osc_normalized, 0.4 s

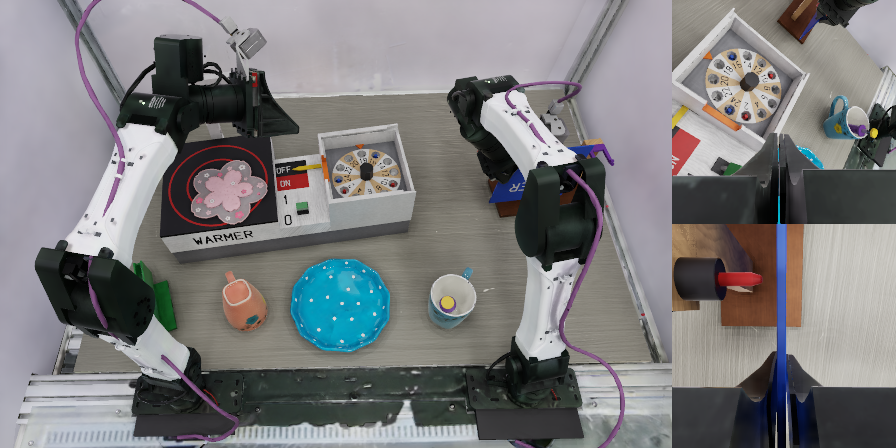R 389 -320 133, 7 -66 -74, -99 -12 1, 3. L 367 96 330, 37 -86 -36, -71 -51 48, 0. Camera -193 7 938, 51 2 -86, -1 -100 -3

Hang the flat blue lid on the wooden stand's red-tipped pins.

[0.024, 0.002, 0.013, -0.003, -0.024, -0.004, 1.00, 0.000, 0.000, 0.000, 0.000, 0.000, 0.000, 1.00]
